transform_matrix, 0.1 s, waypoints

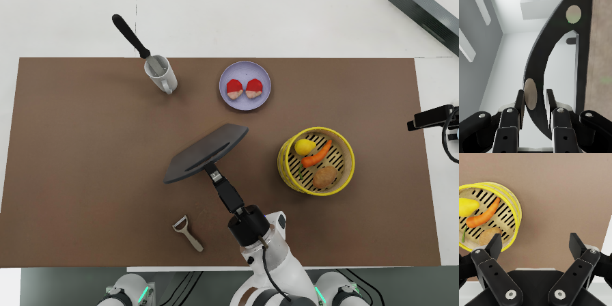R 568 -446 307, -1 -1 -100, 1 -100 1, 88. L 476 43 338, 83 55 11, 5 11 -99, 26. Camera 459 6 746, 12 0 -99, -1 -100 0
right matrix: 1.000 0.013 -0.009 0.568 0.013 -1.000 -0.005 -0.446 -0.009 0.005 -1.000 0.307; gripper: 0.088
left matrix: 0.560 0.055 0.827 0.476 -0.826 0.113 0.552 0.043 -0.063 -0.992 0.108 0.338; gripper: 0.026

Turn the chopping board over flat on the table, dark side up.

left matrix: 0.553 0.030 0.833 0.471 -0.830 0.112 0.547 0.038 -0.077 -0.993 0.087 0.318; gripper: 0.000
